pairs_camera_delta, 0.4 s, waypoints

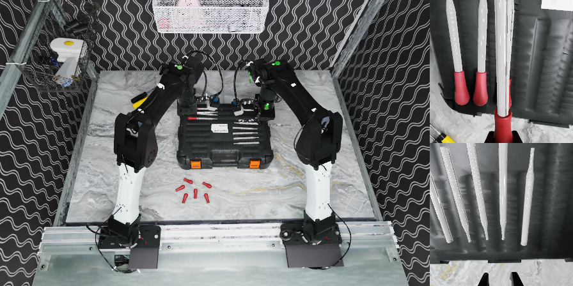R 169 -82 965, -3 53 85, 6 -85 53, 17. L -98 -117 985, 0 33 94, 3 94 -33, 10. Camera 944, 2 -48 -88

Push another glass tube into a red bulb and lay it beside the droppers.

R: position x=+7 y=-24 z=+11 rotation rx=+6.2 ry=+0.9 rz=-0.9 grip=-1 | L: position x=-2 y=+31 z=-1 rotation rx=-5.9 ry=-0.9 rz=+2.4 grip=-10
